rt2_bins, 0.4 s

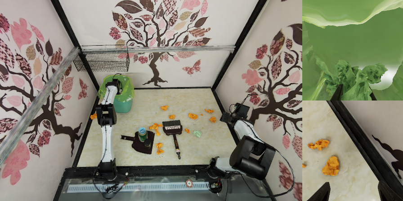R 309 -488 132, 55 -33 -77, -51 -86 0, 70. L 520 324 61, 11 2 -99, -7 -100 -3, 28. Camera -125 56 888, 63 0 -77, -2 -100 -1

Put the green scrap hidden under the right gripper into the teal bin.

0 128 128 128 128 128 128 61 139 128 135 127 114 128 98
